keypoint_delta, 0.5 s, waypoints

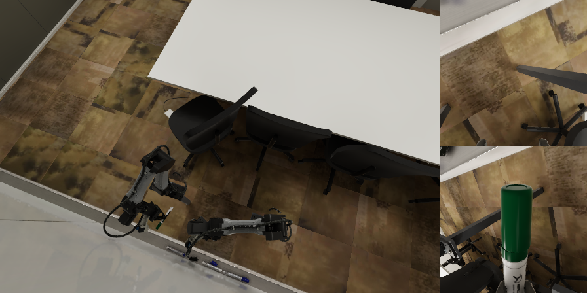R -299 1198 47, 58 76 -29, -59 64 49, 13. L -113 1187 -14, -41 91 -5, -67 -26 70, 38. Camera 1305, 0 94 35, 100 0 0

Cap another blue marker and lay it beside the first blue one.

R389498507440535485464512484 L536512451557531496496486454
